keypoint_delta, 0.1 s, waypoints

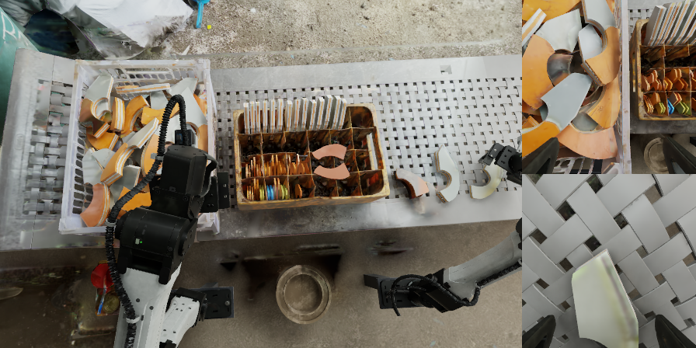R 744 893 243, 7 99 12, 83 1 -56, 93. L -119 603 132, -3 87 48, 100 1 5, 94. Camera 914, 2 97 24, 100 -2 0

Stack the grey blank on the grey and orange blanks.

R493504491484502483491502478 L500500500
